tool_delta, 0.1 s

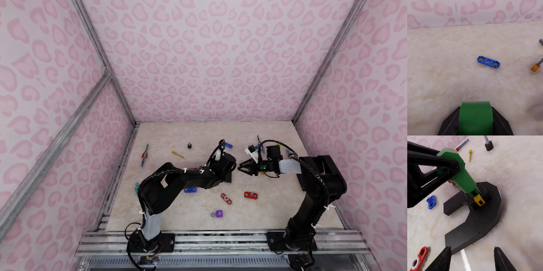R 194 809 475, -89 41 19, 40 51 76, 46. L 84 766 514, 13 47 87, 99 -2 -13, 28. Camera 872, -1 75 66, 100 1 0

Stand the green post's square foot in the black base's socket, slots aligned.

R500500500500500500499 L481500510501496504472
